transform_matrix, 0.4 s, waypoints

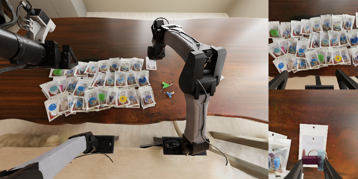R 524 -100 66, 31 4 -95, 5 -100 -3, 40. L 273 277 310, 47 1 -88, 0 -100 0, 92. Camera 53 21 567, 42 1 -91, 2 -100 0
right matrix: 0.951 0.047 0.307 0.524 0.036 -0.999 0.040 -0.100 0.308 -0.027 -0.951 0.066; gripper: 0.040
left matrix: 0.881 0.005 0.473 0.273 0.003 -1.000 0.005 0.277 0.473 -0.004 -0.881 0.310; gripper: 0.092

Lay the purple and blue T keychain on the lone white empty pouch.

right matrix: 0.970 -0.004 0.243 0.528 -0.005 -1.000 0.006 -0.096 0.243 -0.007 -0.970 0.026; gripper: 0.034
left matrix: 0.881 0.005 0.473 0.273 0.002 -1.000 0.005 0.277 0.473 -0.004 -0.881 0.310
